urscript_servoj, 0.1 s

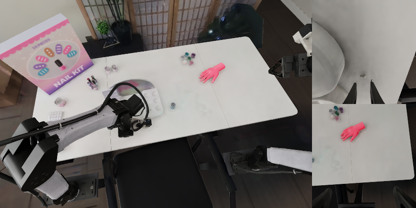R joints -14 76 100 -85 -6 -10, 269 -445 326, 49 0 -87, -2 -100 -1, 92. L joints -49 111 72 -52 0 41, 223 146 27, -1 1 -100, -100 0 1, 19. Camera 14 39 724, 43 -6 -90, -14 -99 0
servoj([-0.2414, 1.3341, 1.7412, -1.4879, -0.1080, -0.1822]) # right
rq_move(0) # right
servoj([-0.8589, 1.9300, 1.2488, -0.9131, 0.0043, 0.7184]) # left
rq_move(202) # left

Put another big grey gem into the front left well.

servoj([-0.8695, 1.9563, 1.2755, -0.9126, 0.0065, 0.7057]) # left
rq_move(203) # left
